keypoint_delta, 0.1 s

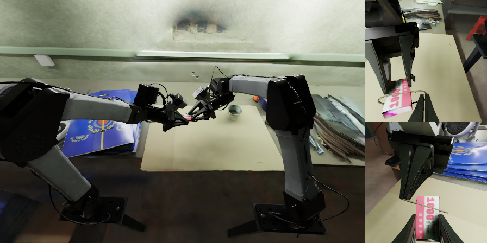R 40 449 433, -88 34 -34, -35 3 94, 31. L 11 440 388, 91 40 4, 7 -5 -100, 4. Camera 582, 0 75 67, 100 0 0

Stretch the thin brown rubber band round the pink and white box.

R500500500496500509504500490 L507503487495507541489506531
